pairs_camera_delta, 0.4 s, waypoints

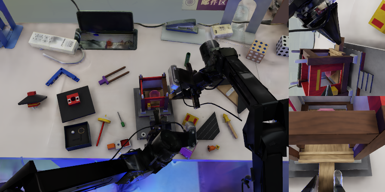R 105 -4 909, -67 42 61, -8 -86 50, 17. L 61 66 799, 24 -53 81, 14 85 51, 0. Camera 862, -1 -48 -88

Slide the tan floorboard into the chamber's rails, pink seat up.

R: position x=-7 y=+1 z=+0 rotation rx=+0.1 ry=+0.3 rz=-0.1 grip=-15 | L: position x=+0 y=+0 z=+0 rotation rx=+0.0 ry=+0.0 rz=-0.1
